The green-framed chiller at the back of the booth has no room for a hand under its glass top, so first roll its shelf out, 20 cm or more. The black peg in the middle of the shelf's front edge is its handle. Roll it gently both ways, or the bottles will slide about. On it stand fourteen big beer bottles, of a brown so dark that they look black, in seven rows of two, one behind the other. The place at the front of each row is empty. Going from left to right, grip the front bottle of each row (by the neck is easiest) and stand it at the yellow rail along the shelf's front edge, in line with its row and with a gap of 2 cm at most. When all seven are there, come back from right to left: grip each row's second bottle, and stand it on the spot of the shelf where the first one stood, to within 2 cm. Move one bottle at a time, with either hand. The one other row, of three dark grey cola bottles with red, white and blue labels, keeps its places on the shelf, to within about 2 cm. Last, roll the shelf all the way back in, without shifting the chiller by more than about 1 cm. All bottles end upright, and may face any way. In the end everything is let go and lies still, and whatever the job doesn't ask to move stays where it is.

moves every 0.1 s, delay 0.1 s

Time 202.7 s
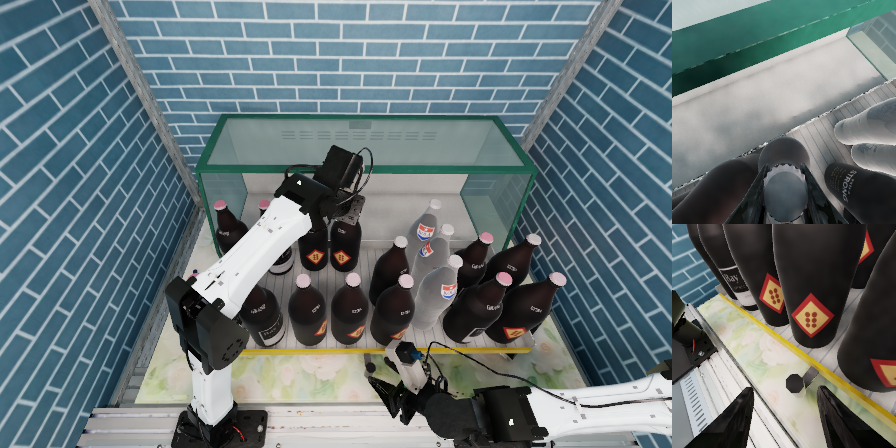C550 R523664288431546556570521568056 L510625372531572563590500456027

L504474498506501495474
L508449497513502490474
L506450498513502491490
L506451498513502491490
L506452498513502491490
L506451498513501491490
L506452498512501491490
L506452498512501491490
L505452499512501491490
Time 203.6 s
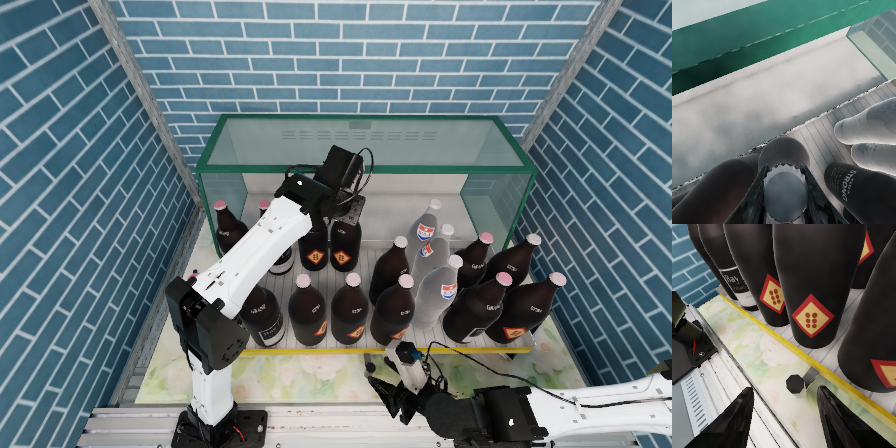C550 R523664288431546556570521568056 L510625371530572562590500456027

L505454502513501490490
L504454505513501490490
L504455506513500490490
L504452504513500490490
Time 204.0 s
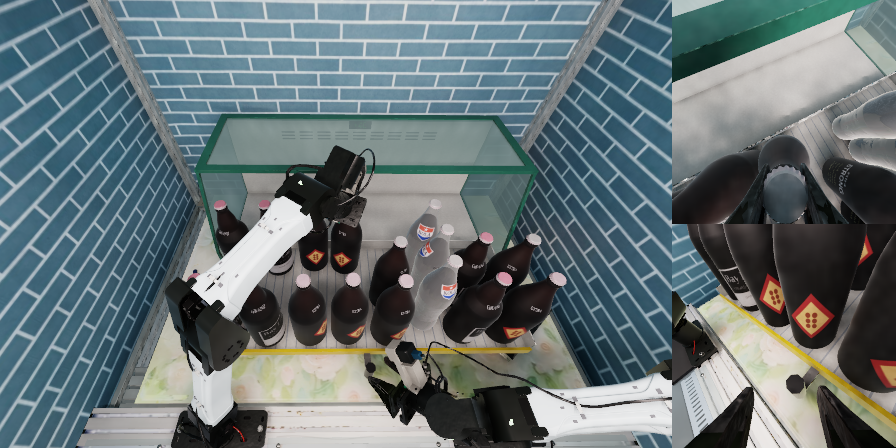C550 R523664288431546556570521568056 L510625369531573561589500455027

L504449503514500490490
L504449499514501490490
L504452495513501491490
L504457488512502491490
